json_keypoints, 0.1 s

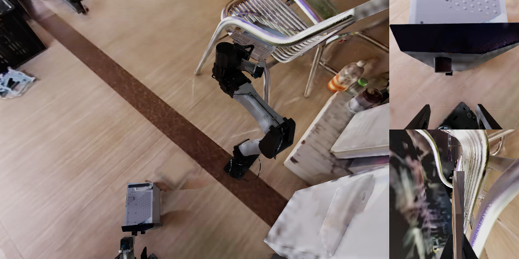R 231 -579 418, -7 -100 -2, -1 2 -100, 11. L 71 244 161, 40 -40 -82, -70 -71 0, 58. Camera -18 32 971, 29 -32 -90, -74 -67 0
{"right": {"points": [240.0, -459.7, 420.5, 231.6, -579.7, 433.2, 231.4, -579.0, 402.7]}, "left": {"points": [22.5, 291.9, 259.0, 43.8, 215.8, 160.7, 98.3, 271.3, 160.3]}}

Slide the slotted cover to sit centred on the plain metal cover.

{"right": {"points": [240.1, -459.7, 420.4, 231.7, -579.5, 428.7, 231.4, -579.2, 408.7]}, "left": {"points": [22.4, 292.0, 258.9, 43.6, 215.6, 160.6, 98.5, 271.6, 160.2]}}
